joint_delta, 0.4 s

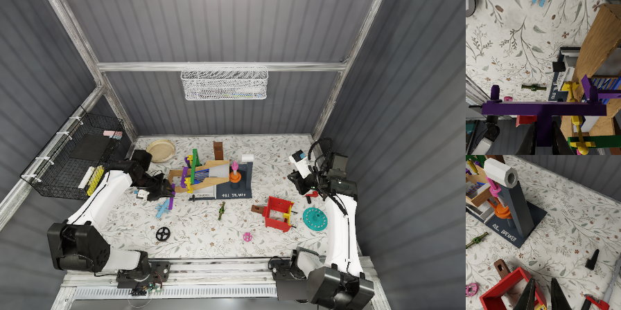R joints -20 62 64 -55 -38 -40, 284 -287 254, 63 44 -64, 57 -82 0, 16. L joints -4 82 69 -69 30 -99, 260 202 170, 8 -51 -86, 100 5 6, 14. Camera -119 -55 894, 63 0 -78, -1 -100 -1

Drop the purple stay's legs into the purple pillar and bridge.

R500500500500500500499 L539560618443674552486
